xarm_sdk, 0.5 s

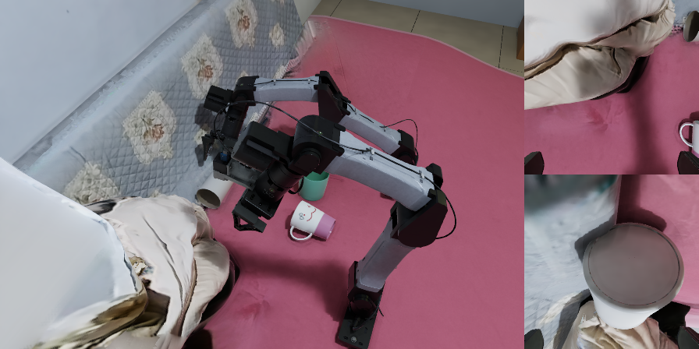R 522 -12 103, 8 65 -76, -99 -3 -13, 91. L 275 300 357, 46 1 -89, 2 -100 0, 92. Camera 31 801 1047, 27 -63 -73, -92 -40 0
right.set_servo_cartesian([521.5, -11.9, 102.8, -170.5, 40.0, -82.4])
right.set_gripper_position(840)
left.set_servo_cartesian([274.7, 300.5, 357.4, -179.8, -27.6, 1.3])
left.set_gripper_position(850)

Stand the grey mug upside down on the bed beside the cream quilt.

right.set_servo_cartesian([512.2, 15.5, 63.6, -174.8, 39.6, -85.3])
right.set_gripper_position(850)
left.set_servo_cartesian([274.7, 300.5, 357.5, -179.8, -27.6, 1.3])
